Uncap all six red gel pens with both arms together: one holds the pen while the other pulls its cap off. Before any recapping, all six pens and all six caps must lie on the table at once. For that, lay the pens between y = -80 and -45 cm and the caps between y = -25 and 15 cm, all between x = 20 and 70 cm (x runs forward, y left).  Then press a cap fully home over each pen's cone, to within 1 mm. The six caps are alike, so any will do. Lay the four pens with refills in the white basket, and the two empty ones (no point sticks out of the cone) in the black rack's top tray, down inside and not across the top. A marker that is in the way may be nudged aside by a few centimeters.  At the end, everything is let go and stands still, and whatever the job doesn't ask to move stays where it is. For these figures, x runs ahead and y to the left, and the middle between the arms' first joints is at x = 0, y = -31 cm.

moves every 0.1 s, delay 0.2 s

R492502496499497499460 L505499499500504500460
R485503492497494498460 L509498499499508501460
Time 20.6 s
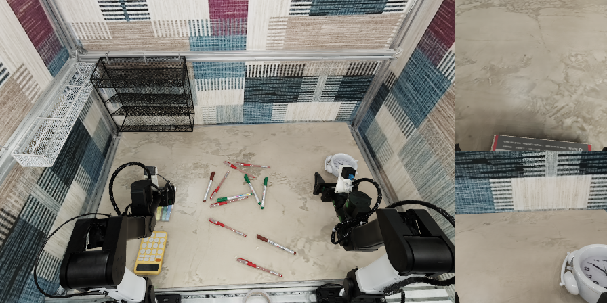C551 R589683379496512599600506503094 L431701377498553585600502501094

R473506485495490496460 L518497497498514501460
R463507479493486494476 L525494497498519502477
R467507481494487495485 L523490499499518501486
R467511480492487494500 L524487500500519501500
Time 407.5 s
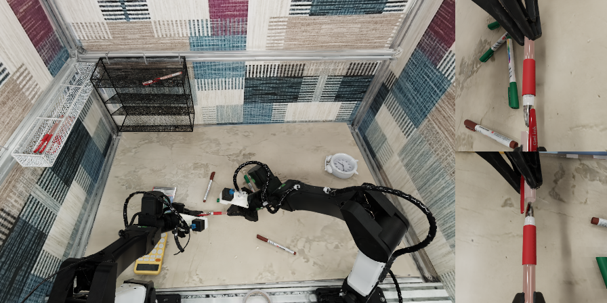C551 R498696347424565498497500600008 L475696348573553544500563423010

R490501500
R492500500
R494500500
R493500499 L501499498
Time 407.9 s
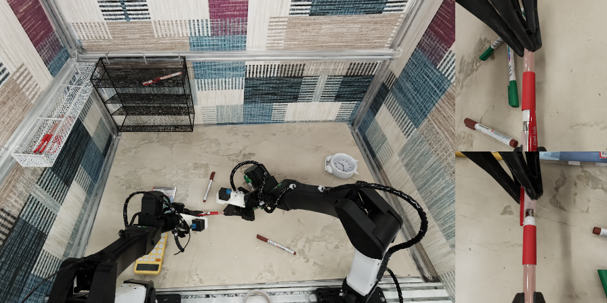C551 R495697347424564496496501600008 L475696348572554544500563423010

R492500499 L501498498
R490499499 L502498498
R491499499 L502498498
R493499500 L502498499
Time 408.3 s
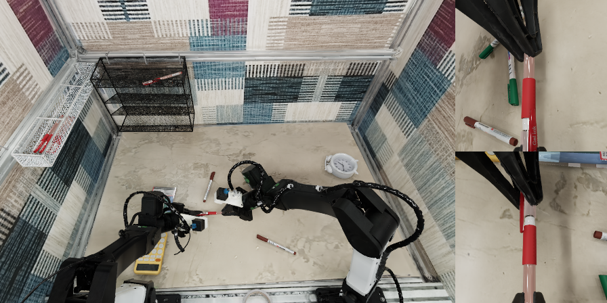C551 R493697347424565496496501600008 L475697348571554544500563422010

R495499500 L502498499
R497499500 L502498499
R497500500 L502498499
R497499500 L502498499
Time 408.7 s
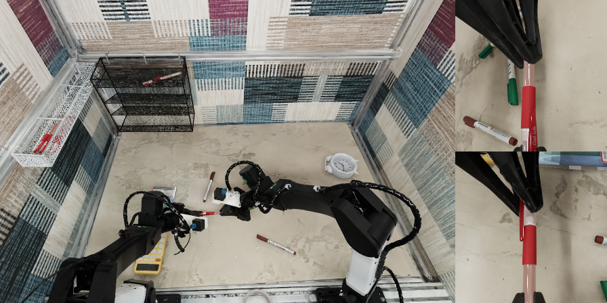C551 R492697347424565496496501600008 L474697348571554544500563422010

R497499500 L502498499
R498499500 L502498499
R498499500 L502498498
L502498498
R496499500 L505498499
R494499500 L507498499
R491499499 L510498499
R489498499 L513498499
R488498499 L516498499
R485497499 L517496499502502498491
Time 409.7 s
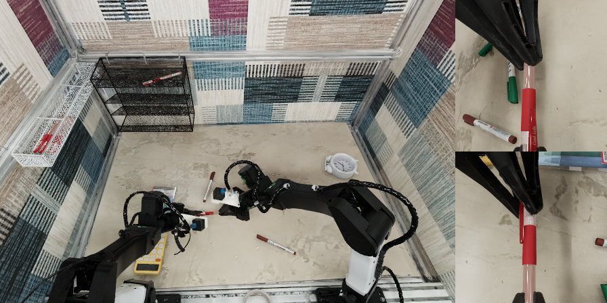C551 R491697347424565495496502600008 L474697348570555545501562422010

R485494500503500503493 L517494500503503497491
R484492501503500504493 L516491501504504496491
R488491501504500504493 L512490501504505496491
R491491501504500504493 L509489500505505496491
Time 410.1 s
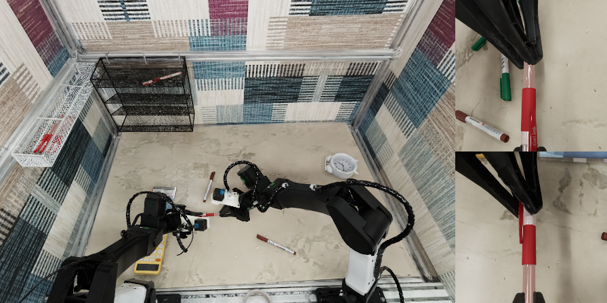C551 R492699347426567494496504600008 L475699348568558545502560420010

R494491501504500504493 L506489500505505496491
R494491501504500504493 L506489500505505496491
R496491501504500504494 L504489500504505496491
R500492501504500504494 L501489500504505496491
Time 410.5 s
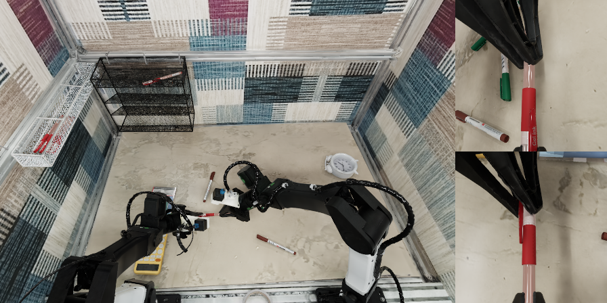C551 R492699347425566494496504600008 L475699348568557545502561420010

R503492501504500504493 L499490499504504496491
R504493500503500503494 L500491499503504496491
R505494500502500502494 L502492499502503497491
R506495499 L502493499501502497491
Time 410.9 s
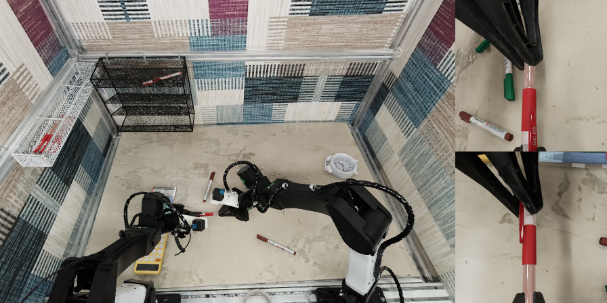C551 R491698347424565494495503600008 L474698348570555545501563422010

R506495500 L502494499501502498491
R506495500 L503494499501502498491
R506495500 L503494499501502498491
R506495500 L502494500501502498491
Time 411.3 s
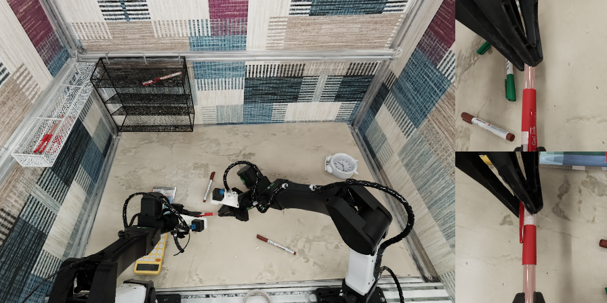C551 R491698347424565494495503600008 L474698348570555545501563422010

R504496500 L501495501
R502497501 L500497502
R501499501 L499499502
L499500502
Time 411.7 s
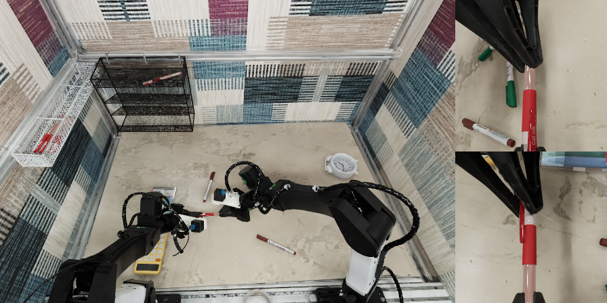C551 R492697346423564495495502600008 L475696347573553543500563422010

L499500502
L499500502
L499501502
L499501501
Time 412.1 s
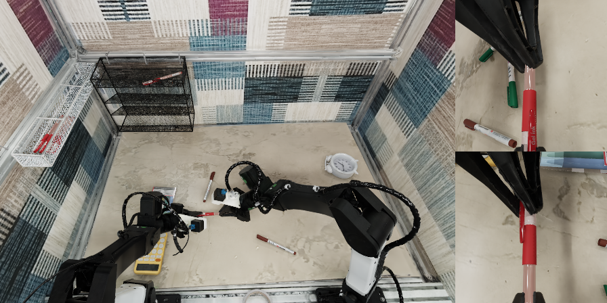C551 R492697346423564495495501600008 L475696348573553543500563423010

L499501501
hold
L499501501
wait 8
R501501500500501500525
R501501500500501500525
R501501500500501500520 L498501501
L497504501
L496505500499498502491
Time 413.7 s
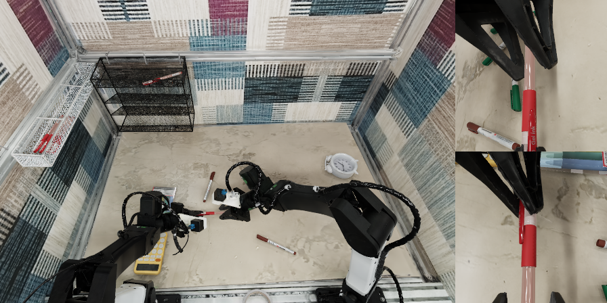C551 R492697346423564496495500600031 L475695348574551543500564423010

L496505501499498502491
L496505500499498502491
L497505500499498502491
L497505500499498502491
R505497499 L490504499
R509492500 L484504498
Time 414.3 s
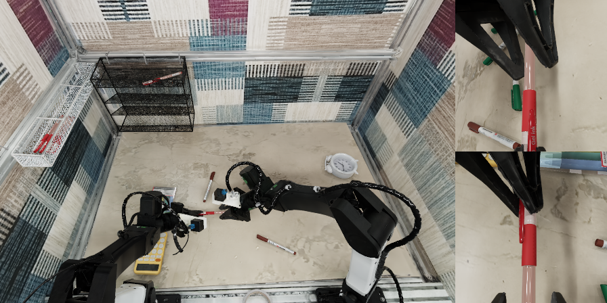C551 R492697347423564496495500600032 L475695348574552544500564423010

R519485501 L472498498499498501491
R528481502499502499500 L466491497501499500491
R523488499 L477488496
R525493496497503498500 L493477499504500498491
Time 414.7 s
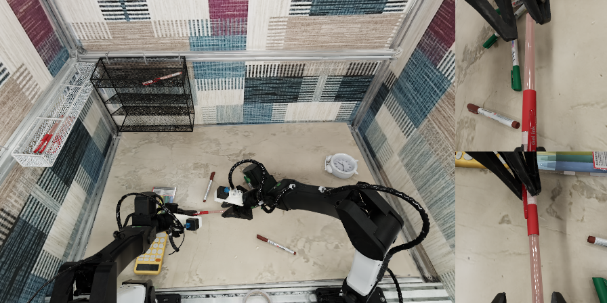C551 R496692349422563500499498600032 L466696349569554549505563423010

R527499495496504497500 L506468500504496498491
R532501496495507497500 L507459505506492498491
R534497501497509497500 L505455511506487499491
R534495503497511498500 L501458515504484499491
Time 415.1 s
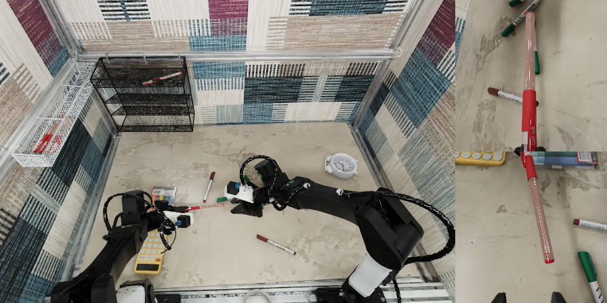C551 R504689349423564504504499600032 L464686350567550555507570429010

R533496502497511497500 L500461515502482499491
R533498502496512497500 L497461517502481499491
R533499503496512497500 L495460519503481499491
R534500503496512496500 L493459520504480500491
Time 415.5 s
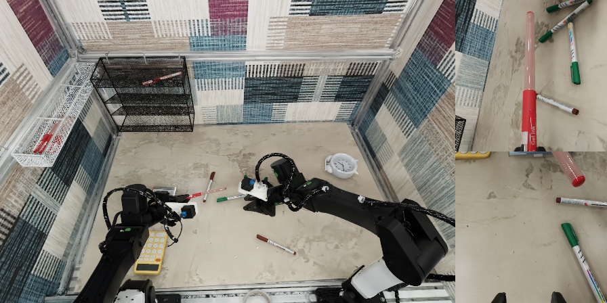C551 R515685350424564513516498599032 L466672354559545567516575436010

R524502501496508497500 L493472515503485500491
R523502501496508497500 L491471516504486500491
R525502500495509497500 L489469519504486501491
R532501501495511496500 L490460523506486502491
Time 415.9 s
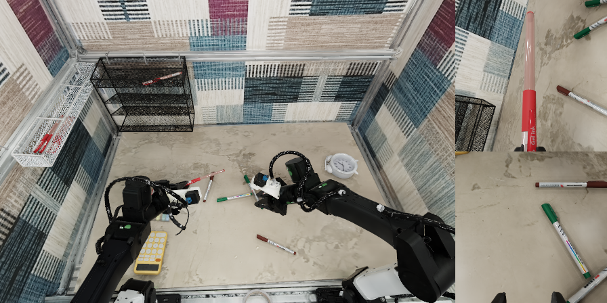C551 R523683352426564521526498597032 L464662359549542577524578442010

R525501501496509497500 L493467519506490502491
R524501500496509497500 L490471520505491503491
R526503500495509497500 L488473522505491504491
R532502501495511497500 L487466528506491504491
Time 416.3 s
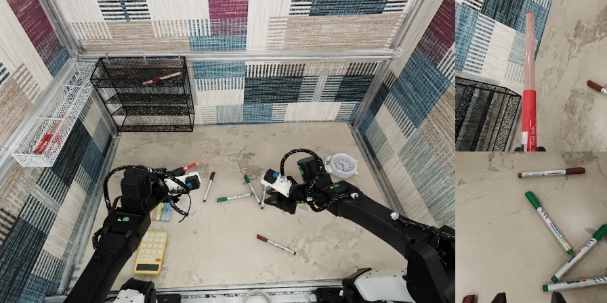C551 R531680354430565528536498593032 L462651364540538583528582449010

R525502501496508497500 L489471521506493504491
R524502499495508497500 L486472522507495505491
R525503499495509497500 L483473524507496507491
R531501501495511497500 L480469531507496508491
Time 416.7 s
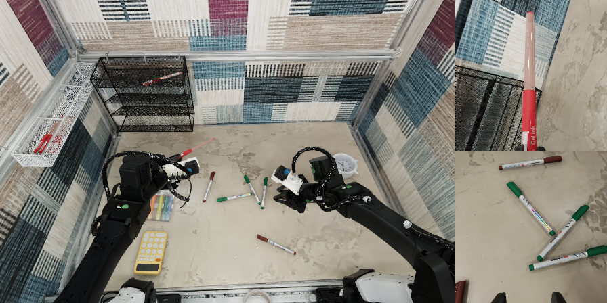C551 R539679355434566534545498589032 L460643371534535587529584455010

R524502500496508498500 L486474523506497507491
R524502499495508498500 L486475523506499507491
R525503499495508498500 L483476525506500508491
R530501500495510498500 L478473532507500509491
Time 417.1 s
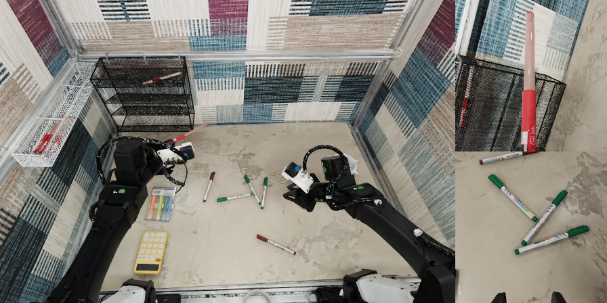C551 R548677357438567541554498584032 L455635378528532590526588460010

R523501499496507498500 L486479524506502508491
R522500499496507498500 L488479522506503508491
R524499500496508498500 L488476524506504509491
R530496503497510498500 L482471531507503509491
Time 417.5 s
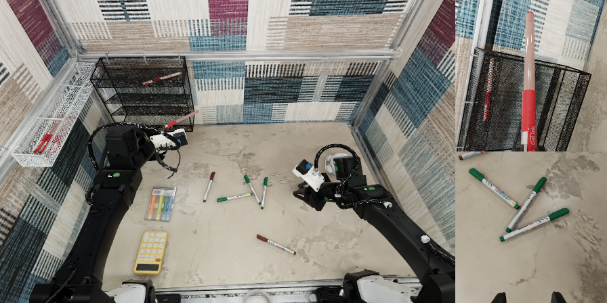C551 R556676357443569545562500578032 L449629387525530592520591465010

R522496502498507498500 L487479524506503508491
R511496501498503498500 L487482523505503508491
R503496501 L487481524505504508491
R501496502 L482474531506503509491
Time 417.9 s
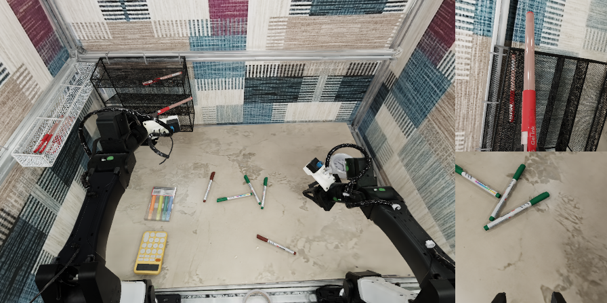C551 R564676358449571549570501571032 L444622395523527593513594470010

R500496502 L486481523505503508491
R499496502 L487482523504503508491
R500497503 L486483525504504509491
L481478532505503510492
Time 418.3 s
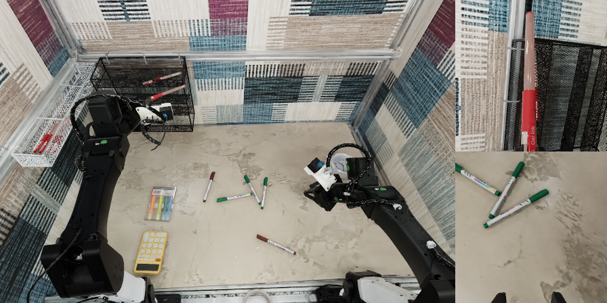C551 R564675358449571549570500572032 L439615403522524595507596474010

R500503501 L484486524504502508491
R499503499 L485491524504503509492
L484493527505504511492
L479489535507505513492
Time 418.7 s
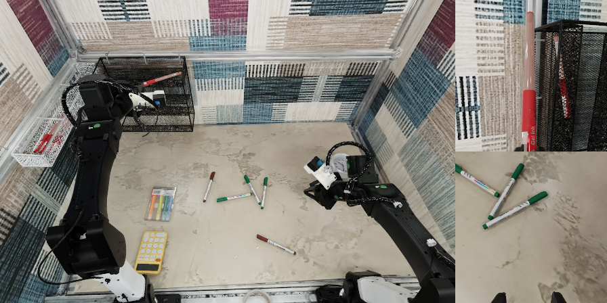C551 R564675358450571548569500572032 L433608411522520595499598479009

L475496538509505516492
L475502538510506518492
L482505530509506516492
L482504531511507518492
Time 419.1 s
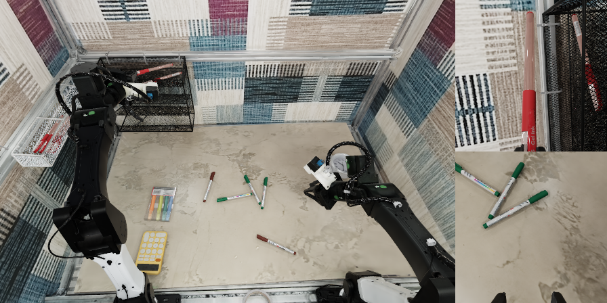C551 R564675358450572548569500572032 L426606422522516596486598487009

L482502532514508520492
L485497526513507517492
L486504526512506515492
L489507524510506513492
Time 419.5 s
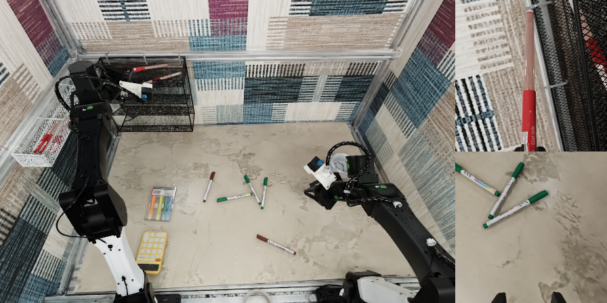C551 R564675358450572548569500572032 L420608432526512596471596496009

L491505525510506512492
L492504518507504509492
L494507514505502507492
L496507512504502505492
